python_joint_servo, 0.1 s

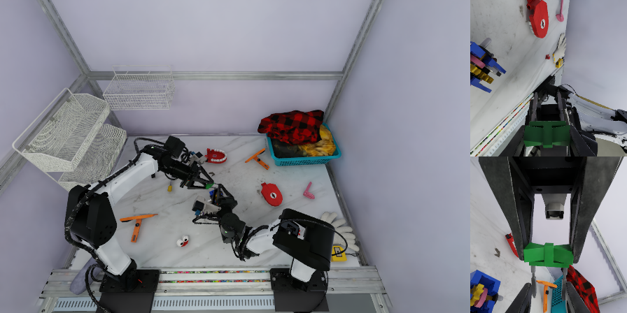R joints 66 95 29 69 50 -61, 276 -13 196, 97 26 0, 13 -49 86, 33. L joints -23 102 84 -57 59 -27, 288 26 217, -20 -85 -49, 3 -51 86, 39. Camera -105 -70 883, 62 -1 -79, -1 -100 1
right.servo_j([1.143, 1.667, 0.505, 1.204, 0.865, -1.073])
right.gripper.move(0.033)
left.servo_j([-0.397, 1.772, 1.473, -0.993, 1.033, -0.477])
left.gripper.move(0.039)

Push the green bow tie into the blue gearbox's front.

right.gripper.move(0.001)
left.gripper.move(0.000)
